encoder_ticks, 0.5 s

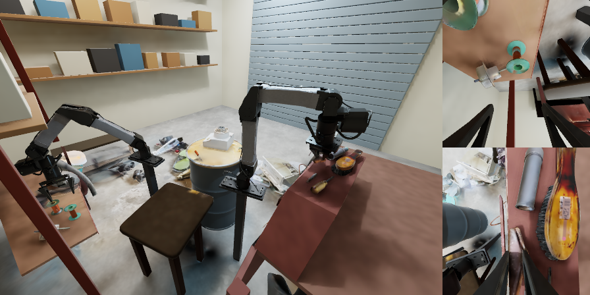R joints -90 87 88 -82 -21 -67, 66 -586 221, 37 -12 -92, -35 -94 -2, 22. L joints 142 136 95 -56 -29 75, -368 481 -31, -21 -46 -86, 90 -43 2, 80. Camera -638 -481 592, 79 36 -49, 42 -91 0
1029,3036,3046,1112,1810,1283,22,3660,3598,3125,1408,1722,2903,80

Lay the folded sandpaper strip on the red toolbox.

1010,3061,3009,1161,1771,1240,0,3660,3598,3125,1408,1722,2903,81
